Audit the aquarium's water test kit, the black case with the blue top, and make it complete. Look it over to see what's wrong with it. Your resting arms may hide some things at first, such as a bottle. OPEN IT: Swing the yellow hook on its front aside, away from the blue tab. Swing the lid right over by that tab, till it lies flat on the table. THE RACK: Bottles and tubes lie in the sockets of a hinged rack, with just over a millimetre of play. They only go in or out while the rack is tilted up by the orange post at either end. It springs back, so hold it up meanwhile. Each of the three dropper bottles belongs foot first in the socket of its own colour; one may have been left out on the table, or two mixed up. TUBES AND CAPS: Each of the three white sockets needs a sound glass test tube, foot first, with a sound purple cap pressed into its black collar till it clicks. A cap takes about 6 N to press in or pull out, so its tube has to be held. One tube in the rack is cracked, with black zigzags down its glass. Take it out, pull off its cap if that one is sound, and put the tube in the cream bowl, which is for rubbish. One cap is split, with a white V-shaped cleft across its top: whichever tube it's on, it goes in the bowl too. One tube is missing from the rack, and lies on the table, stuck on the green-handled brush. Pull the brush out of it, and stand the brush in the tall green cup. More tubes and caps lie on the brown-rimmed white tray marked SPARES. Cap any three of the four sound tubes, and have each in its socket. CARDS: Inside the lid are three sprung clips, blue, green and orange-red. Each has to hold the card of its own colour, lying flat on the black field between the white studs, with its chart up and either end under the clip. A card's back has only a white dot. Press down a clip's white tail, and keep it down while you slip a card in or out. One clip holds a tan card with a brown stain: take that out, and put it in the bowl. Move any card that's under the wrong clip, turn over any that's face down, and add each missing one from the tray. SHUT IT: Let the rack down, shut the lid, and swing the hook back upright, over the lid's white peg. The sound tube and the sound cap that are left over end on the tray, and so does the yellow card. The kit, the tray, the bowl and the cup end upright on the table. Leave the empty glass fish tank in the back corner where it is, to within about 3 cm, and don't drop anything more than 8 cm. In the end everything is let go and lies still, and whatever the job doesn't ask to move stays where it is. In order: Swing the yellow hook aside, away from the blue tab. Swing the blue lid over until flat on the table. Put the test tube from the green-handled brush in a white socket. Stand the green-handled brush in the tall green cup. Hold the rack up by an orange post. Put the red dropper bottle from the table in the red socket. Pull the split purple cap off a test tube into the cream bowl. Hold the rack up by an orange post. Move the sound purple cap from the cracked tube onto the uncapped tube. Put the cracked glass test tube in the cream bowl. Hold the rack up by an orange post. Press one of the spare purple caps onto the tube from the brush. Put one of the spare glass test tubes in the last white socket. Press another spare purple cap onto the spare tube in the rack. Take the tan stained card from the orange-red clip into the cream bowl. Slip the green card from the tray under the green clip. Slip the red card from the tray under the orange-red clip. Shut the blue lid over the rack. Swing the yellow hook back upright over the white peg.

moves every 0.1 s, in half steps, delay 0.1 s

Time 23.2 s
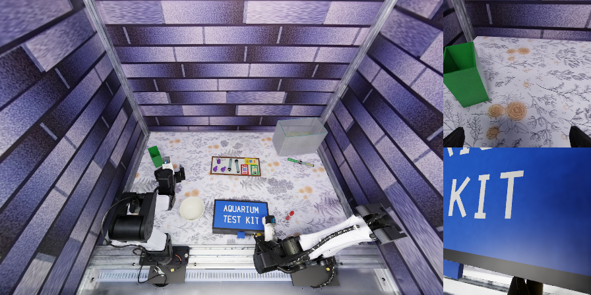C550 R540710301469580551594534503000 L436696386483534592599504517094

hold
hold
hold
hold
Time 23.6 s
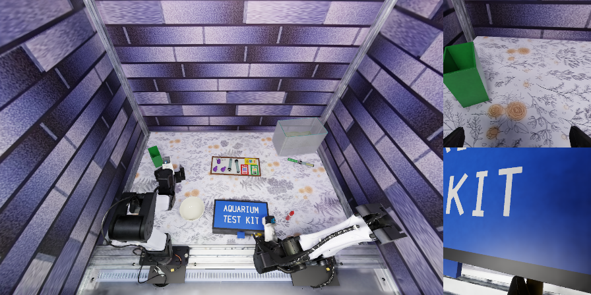C550 R540711301469581550594534503000 L436696386483534592599504517094

R498492499
R495484497
R496466487
R498446479
R486430475499502493500
R477420479500506487500
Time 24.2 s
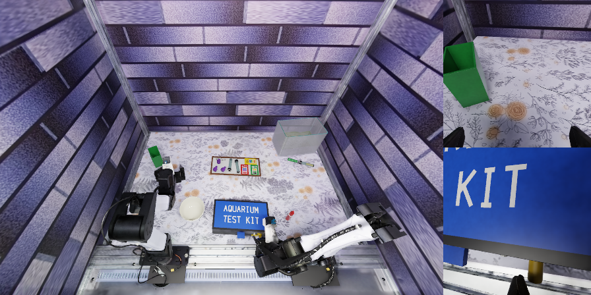C550 R539706298470582549595532504000 L436696386483534592599504517094

R455442495502510474540
R450472506503510463540
R455494513503510463539
R465504516502508470515
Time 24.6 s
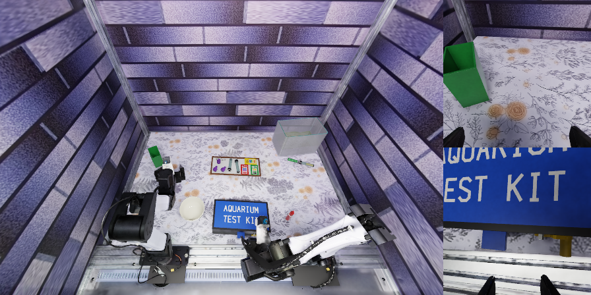C550 R530700297485585551598519498046 L436696386483534592599504517094

R472506510501504476508
R475508510501502480500
R476508508501500485500
R478504507502500487500
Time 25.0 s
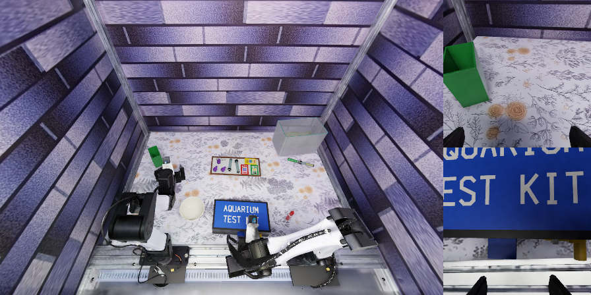C550 R526702298495586551600508495054 L436696386483534592599504517094

R478502507501500489500
R478502507501500489500
R479502510501500489500
R480504508504500488500
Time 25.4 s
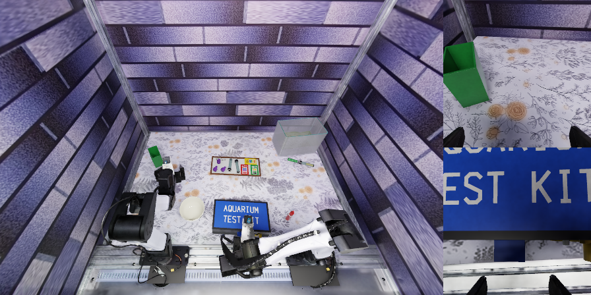C550 R524703298499586550600505494054 L436696386483534592599504517094

R485500508502500492500
R490498506503498495500
R495494506
R495494506
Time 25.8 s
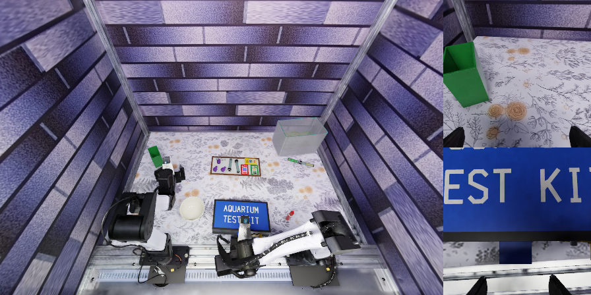C550 R523704298502586550600502494054 L436696386483534592599504517094

R495494506
R495494506
R495494506
R495496506
R497500505
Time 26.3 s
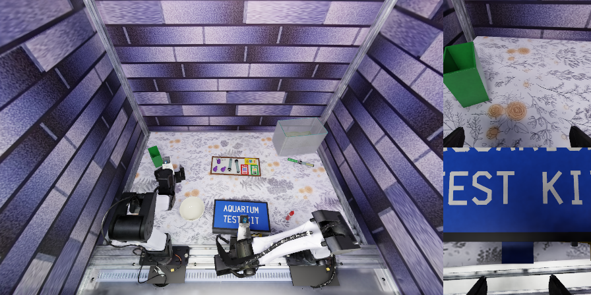C550 R522703299502586550600501494054 L436696386483534592599504517094

R500500504
hold
hold
hold
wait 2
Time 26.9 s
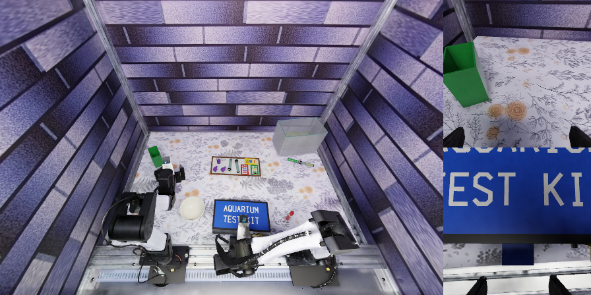C550 R522704299503586551600500495054 L436696386483534592599504517094

hold
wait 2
R500508504
R500514509
R500522513
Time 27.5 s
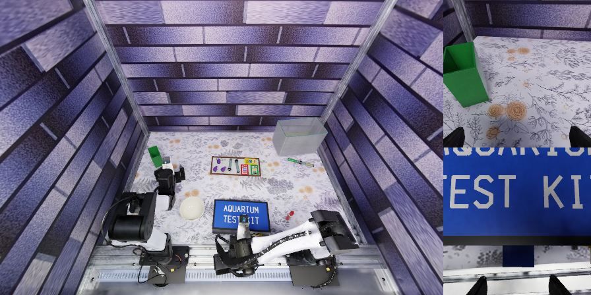C550 R522704300503586551600500494054 L436696386483534592599504517094

R502530514500500500500
R503532513
R500528509
R496526507
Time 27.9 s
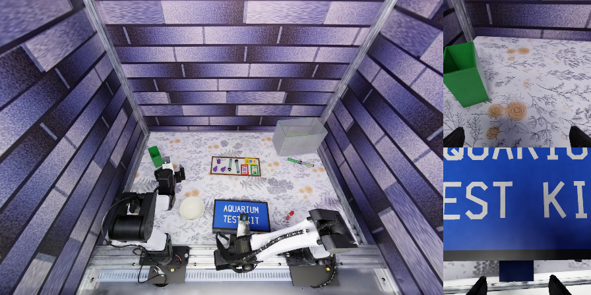C550 R523706302504586551600500493054 L436696386483534592599504517094

R496524507
R498526508
R500528509
R499524506
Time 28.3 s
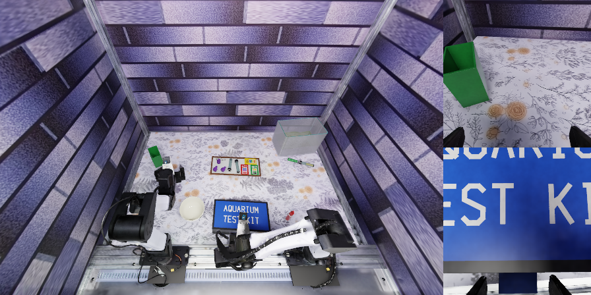C550 R522709303503586551600500494054 L436696386483534592599504517094

R499518502
R498514499
R500512500
R503512499
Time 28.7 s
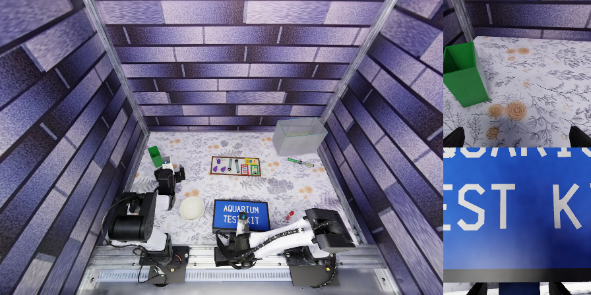C550 R522709304503586551600501494054 L436696386483534592599504517094

R503512499
R503510499
R498506499
hold
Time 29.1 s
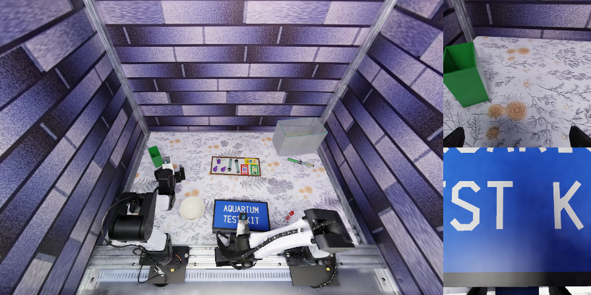C550 R522711304503586551600500494054 L436696386483534592599504517094

hold
hold
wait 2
R503500499501502498495
R503500499501502498495
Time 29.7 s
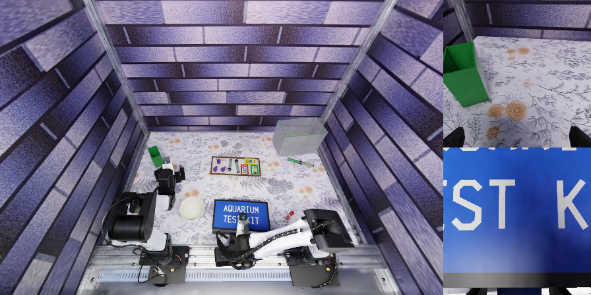C550 R522711304502586551600501494053 L436696386483534592599504517094

R503500499501502498494
R502496501500500500494
R500496500500500500494
R500496500500500500494
